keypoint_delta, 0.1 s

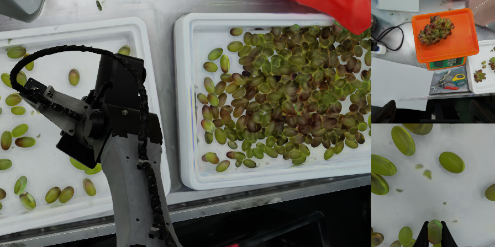R 242 1016 -29, -1 100 -1, 54 1 84, 17. L -300 668 -114, -1 88 47, 100 -2 4, 93. Camera 1054, 39 92 -2, 92 -39 0

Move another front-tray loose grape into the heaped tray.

R501492502503501508498500501 L500500500
